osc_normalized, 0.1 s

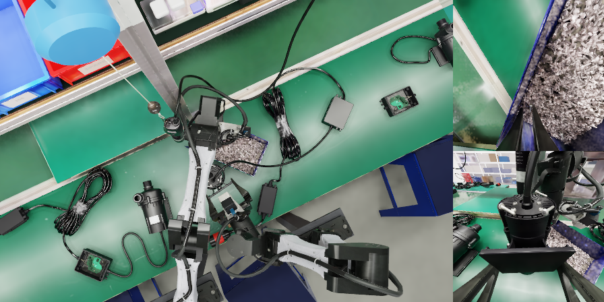R 272 -17 114, 95 10 -29, 11 -99 1, 80. L 460 -87 38, 17 -21 -96, -86 45 -25, 12. Camera 286 -40 1087, 9 -4 -100, -43 -90 0

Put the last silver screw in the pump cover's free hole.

[0.000, 0.000, 0.000, 0.000, 0.000, 0.000, -0.63, 0.002, 0.001, 0.005, 0.000, 0.000, 0.000, 0.73]
